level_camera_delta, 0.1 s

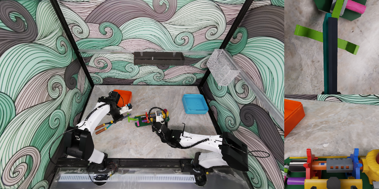R 103 733 399, -18 42 89, 98 1 19, 37. L -148 751 407, 22 97 10, 50 -2 -86, 12. Camera 887, 0 76 65, 100 -1 0

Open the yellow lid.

R508503489497503499501 L500500500500500500488
